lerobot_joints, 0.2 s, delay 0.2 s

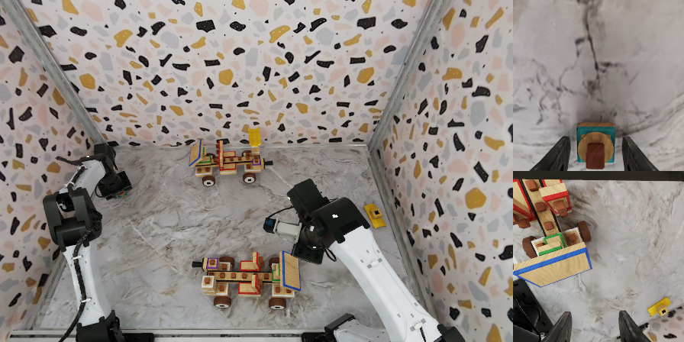R joints 27 70 79 -85 1 -45, 194 -206 224, 24 11 -97, 93 -31 19, 45. L joints 14 141 119 -54 -4 -19, 516 445 18, 22 14 -97, 55 -84 0, 48. Camera -118 -107 907, 63 2 -77, 0 -100 -3
{"right_j1.pos": 27.3, "right_j2.pos": 69.5, "right_j3.pos": 78.5, "right_j4.pos": -84.8, "right_j5.pos": 0.7, "right_j6.pos": -45.5, "right_grip.pos": 48, "left_j1.pos": 13.7, "left_j2.pos": 141.4, "left_j3.pos": 119.2, "left_j4.pos": -54.0, "left_j5.pos": -4.4, "left_j6.pos": -18.8, "left_grip.pos": 51}

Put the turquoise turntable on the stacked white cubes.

{"right_j1.pos": 27.3, "right_j2.pos": 69.5, "right_j3.pos": 78.5, "right_j4.pos": -84.8, "right_j5.pos": 0.7, "right_j6.pos": -45.5, "right_grip.pos": 49, "left_j1.pos": 13.7, "left_j2.pos": 141.6, "left_j3.pos": 119.2, "left_j4.pos": -54.0, "left_j5.pos": -4.4, "left_j6.pos": -18.8, "left_grip.pos": 42}
